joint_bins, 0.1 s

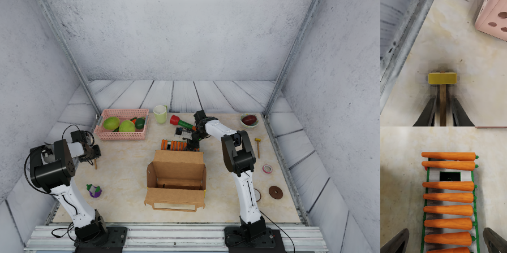R joints 21 132 103 -44 -37 -63, 432 -27 65, 1 65 -76, 100 -1 0, 92. L joints 24 112 60 -8 0 0, 402 481 14, 46 20 -86, 40 -92 0, 22. Camera -145 -56 875, 66 0 -75, 0 -100 1

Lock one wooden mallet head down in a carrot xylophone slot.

128 128 128 128 128 128 255 128 128 129 128 128 128 60
